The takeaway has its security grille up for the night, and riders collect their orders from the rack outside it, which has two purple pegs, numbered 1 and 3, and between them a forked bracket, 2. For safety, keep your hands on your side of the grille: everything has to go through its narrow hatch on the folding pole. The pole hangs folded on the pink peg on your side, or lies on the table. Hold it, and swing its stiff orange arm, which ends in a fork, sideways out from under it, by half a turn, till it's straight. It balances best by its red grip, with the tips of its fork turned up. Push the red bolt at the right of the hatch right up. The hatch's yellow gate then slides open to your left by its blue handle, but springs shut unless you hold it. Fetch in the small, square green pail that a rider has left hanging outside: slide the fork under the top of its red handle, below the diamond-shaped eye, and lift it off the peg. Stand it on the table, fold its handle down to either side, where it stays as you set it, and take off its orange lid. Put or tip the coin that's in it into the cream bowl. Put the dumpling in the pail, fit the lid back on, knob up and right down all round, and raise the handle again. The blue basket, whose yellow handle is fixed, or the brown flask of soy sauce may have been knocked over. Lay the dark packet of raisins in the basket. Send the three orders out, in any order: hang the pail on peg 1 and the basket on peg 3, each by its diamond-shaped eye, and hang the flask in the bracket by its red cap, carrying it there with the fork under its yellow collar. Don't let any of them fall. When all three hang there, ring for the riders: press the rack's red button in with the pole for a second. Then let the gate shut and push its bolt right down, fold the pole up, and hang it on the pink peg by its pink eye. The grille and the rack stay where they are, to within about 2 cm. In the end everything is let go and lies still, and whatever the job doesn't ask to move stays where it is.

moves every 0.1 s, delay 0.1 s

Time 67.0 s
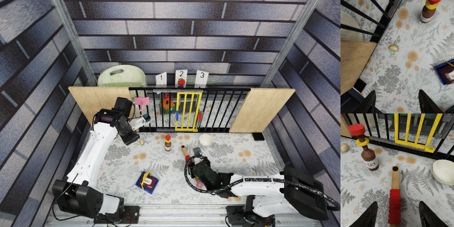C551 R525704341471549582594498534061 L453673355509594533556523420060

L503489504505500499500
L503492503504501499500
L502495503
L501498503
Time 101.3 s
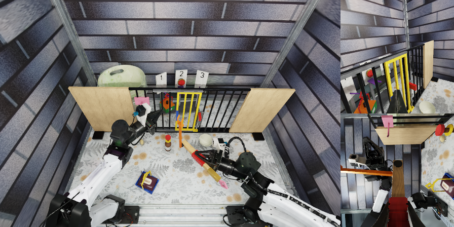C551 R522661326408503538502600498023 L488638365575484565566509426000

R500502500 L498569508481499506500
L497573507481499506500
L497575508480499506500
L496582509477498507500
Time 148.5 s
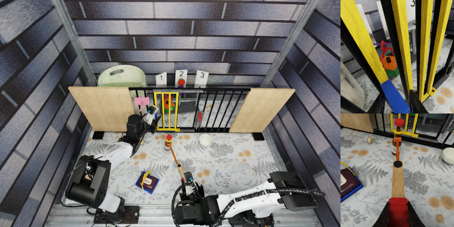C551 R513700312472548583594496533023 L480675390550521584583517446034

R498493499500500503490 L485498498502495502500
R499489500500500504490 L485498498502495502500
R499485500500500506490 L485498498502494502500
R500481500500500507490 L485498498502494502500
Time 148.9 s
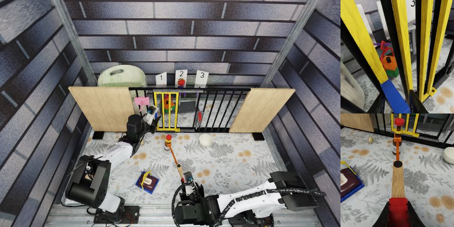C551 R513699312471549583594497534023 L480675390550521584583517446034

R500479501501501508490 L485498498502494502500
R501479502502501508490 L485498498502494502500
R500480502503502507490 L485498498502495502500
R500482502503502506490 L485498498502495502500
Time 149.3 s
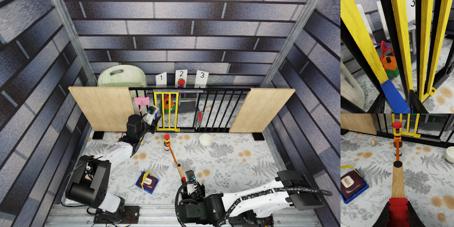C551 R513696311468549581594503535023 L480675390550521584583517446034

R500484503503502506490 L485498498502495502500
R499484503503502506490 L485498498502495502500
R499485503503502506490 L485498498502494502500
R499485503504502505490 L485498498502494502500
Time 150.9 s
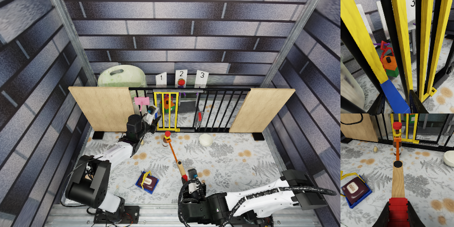C551 R513692312467545583594507534023 L480675390550521584583517446034

L485498498502495502500
L485498498502494502500
L485498498502494502500
L485498498502494502500
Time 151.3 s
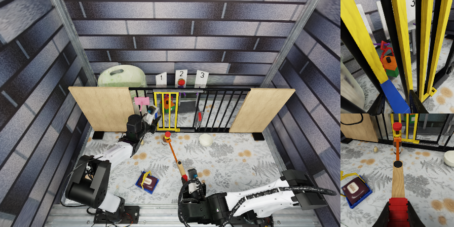C551 R513692312467545583594507534023 L480675390550521584582517446034

L485497498502495502500
L485498498502495502500
L485498498502494502500
L485498498502494502500
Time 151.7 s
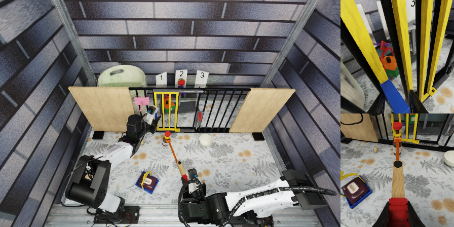C551 R513692312467545583594507534023 L480675390550521584582517446034

L485498498502495502500
L485498498502495502500
L485498498502495502500
L485498498502494502500
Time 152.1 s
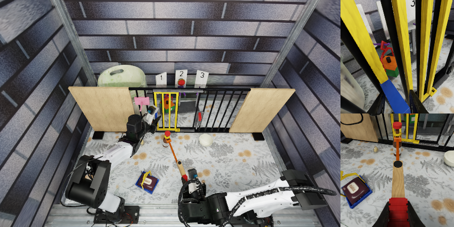C551 R513692312467545583594507534023 L480675390550521584582517446034

L485498498502494502500
L485498498502495502500
L485498498502495502500
L485498498502494502500
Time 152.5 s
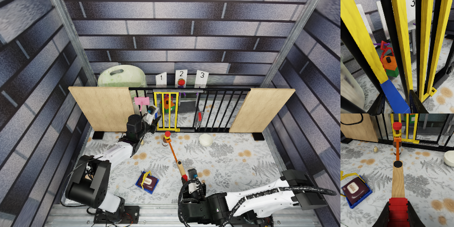C551 R513692312467545583594507534023 L480675390550521584582517446034

L485498498502494502500
L485497498502495502500
L485498498502494502500
L485498498502494502500
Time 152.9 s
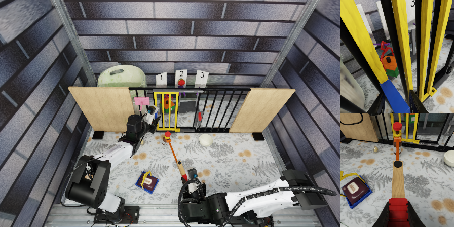C551 R513692312467545583594507534023 L480675390550521584582517446034

L485498498502494502500
L485498498502494502500
L485498498502495502500
L485498498502494502500
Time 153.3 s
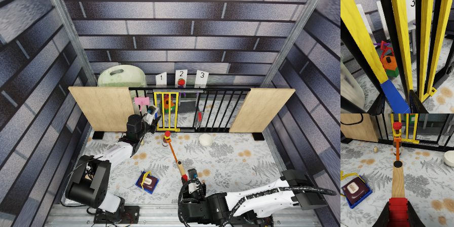C551 R513692312467545583594507534023 L480675390550521584582517446034

L485498498502495502500
L485498498502494502500
L485498498502494502500
L485498498502494502500
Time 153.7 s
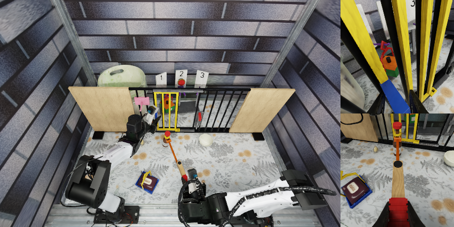C551 R513692312467545583594507534023 L480675390550521584582517446034

L485498498502495502500
L485498498502495502500
L485498498502495502500
L485498498502494502500
L485498498502495502500
L485498498502494502500
L485497498502494502500
L485498498502495502500
L485498498502495502500
L485498498502494502500
L485498498502494502500
L485498498502494502500
L485498498502494502500
L485498498502494502500
L485498498502495502500
L485498498502495502500
L485498498502494502500
L485498498502494502500
L485498498502494502500
L485498498502494502500
L485498498502495502500
L485498498502495502500
L485498498502494502500
L485498498502494502500
L485498498502494502500
L485498498502495502500
L485497498502495502500
L485498498502494502500
L485498498502494502500
L485498498502494502500
L485498498502494502500
L485498498502495502500
L485498498502495502500
L485498498502495502500
R506499501500502498490 L485498498502494502500
R511499502500504496490 L485498498502494502500
R515494504500507494490 L485498498502495502500
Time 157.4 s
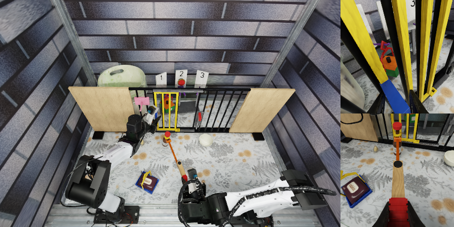C551 R513692312467546583594506534023 L480675390550521584582517446034

R519490505501509494490 L485498498502495502500
R521481506501512493490 L485498498502494502500
R523474507502514493490 L485498498502495502500
R520467508503516493490 L485498498502494502500
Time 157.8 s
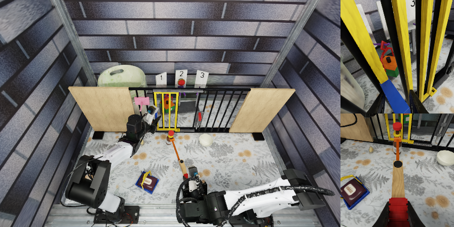C551 R515686312476549584597504526023 L480675390550521584582517446034

R519464509504516493490 L485498498502494502500
R518467512505515493490 L485498498502494502500
R519470515505514493490 L485498498502494502500
R520477519505512492490 L485498498502495502500
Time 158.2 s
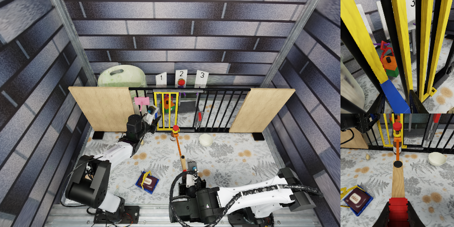C551 R513677313485551585599506514023 L480675390550521584582517446034

R520481521505511492490 L485498498502495502500
R519488521505509492490 L485498498502494502500
R517492519505506492490 L485498498502494502500
R514496515505504492490 L485498498502494502500
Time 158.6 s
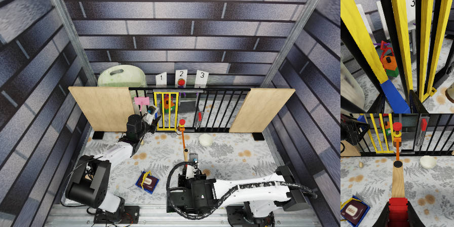C551 R515672318494551586600505504023 L480675390550521584582517446034

R512497513505503493490 L485498498502494502500
R511498512505502493490 L485498498502495502500
R510500513505501493490 L485498498502494502500
R509500511505501494490 L485498498502494502500
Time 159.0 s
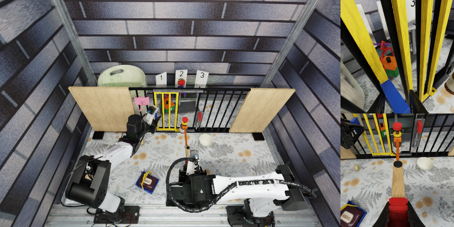C551 R517672321498551586600503501023 L480675390550521584582517446034

R509501509505500494490 L485498498502495502500
R510501508505500494490 L485498498502494502500
R511501507505500493490 L485498498502494502500
R512499506505501494490 L485498498502495502500
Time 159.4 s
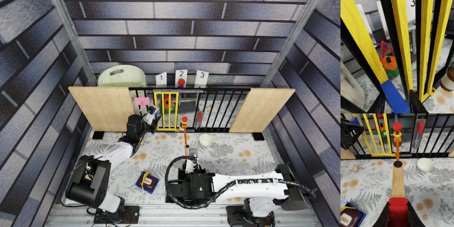C551 R516672323498551586600502501023 L480675390550521584582517446034

R512498505505501494490 L485498498502495502500
R512498505505501494490 L485498498502494502500
R512498505505501494490 L485498498502494502500
R511498504504501495490 L485498498502495502500
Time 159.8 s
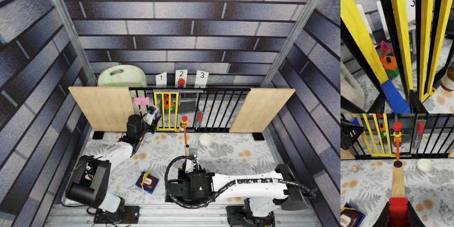C551 R516672323499550586600502501023 L480675390550521584582517446034

R509498503503500496490 L485498498502494502500
R506497501 L485498498502494502500
R504497501 L485498498502495502500
R502497500 L485498498502494502500
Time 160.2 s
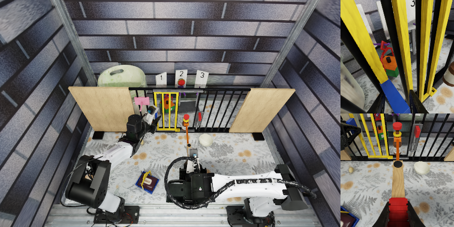C551 R518673324501548588600498500023 L480675390550521584582517446034

R501498500 L485498498502494502500
L485498498502494502500
L485498498502495502500
L485498498502495502500
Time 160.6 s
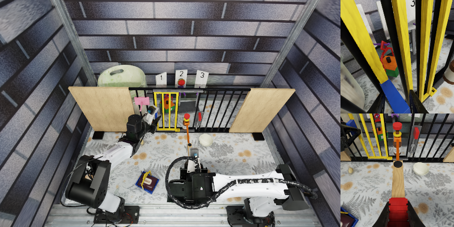C551 R519672324501547588600497501023 L480675390550521584582517446034

L485498498502494502500
L485498498502494502500
L485498498502494502500
L485498498502495502500
L485498498502495502500
L485498498502494502500
L485498498502494502500
L485498498502495502500
L485498498502494502500
L485498498502494502500
L485498498502495502500
L485498498502494502500
R497500502 L485498498502494502500
R494500504499498501490 L485498498502495502500
R493500510 L485498498502494502500
R492500515499497502490 L485498498502494502500
R494501520 L485498498502494502500
R494503523 L485498498502495502500
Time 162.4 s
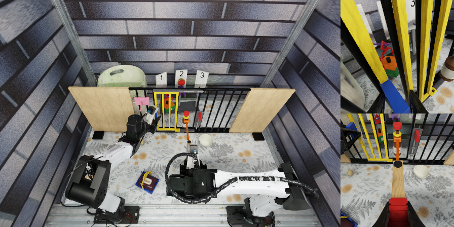C551 R519671328501547589600497501023 L480675390550521584582517446034

R493504524498497501490 L485498498502494502500
R491504525498497502490 L485498498502494502500
R489504525498496502490 L485498498502495502500
R489503526498496503490 L485498498502495502500
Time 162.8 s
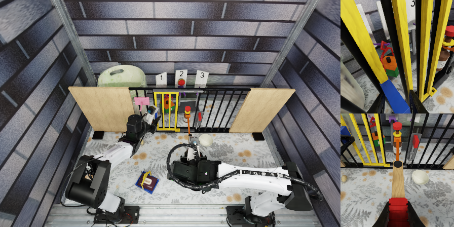C551 R520671337503546589600495500023 L480675390550521584582517446034

R489503526498496504490 L485498498502494502500
R489502526498496505490 L485498498502495502500
R489502522499494505490 L485498498502494502500
R488501517499493506490 L485498498502494502500
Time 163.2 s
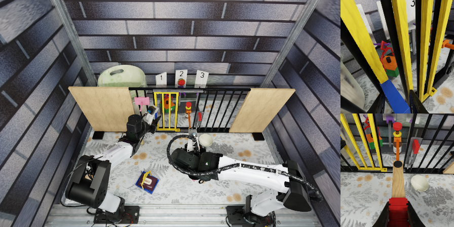C551 R521672346505547588600492499023 L480675390550521584582517446034

R488501513499492506490 L485498498502495502500
R488499511499492507490 L485498498502495502500
R489499511500492508490 L485498498502494502500
R490499511500493508490 L485498498502494502500
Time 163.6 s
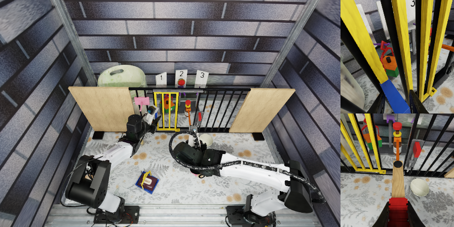C551 R523673351503548588600491502023 L480675390550521584582517446034

R489499512500493508490 L485498498502494502500
R488498513500492508490 L485498498502494502500
R488498513500492509490 L485498498502494502500
R488497513500492509490 L485498498502494502500
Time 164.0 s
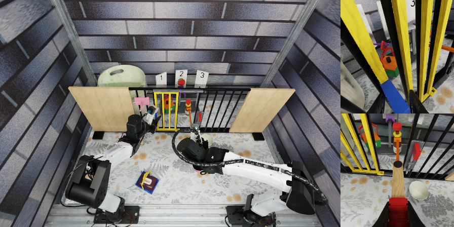C551 R525675354501549587599490504023 L480675390550521584582517446034

R487496513501492509490 L485498498502495502500
R486495513501491510490 L485498498502495502500
R486495512501491510490 L485498498502494502500
R485494512501491510490 L485498498502494502500
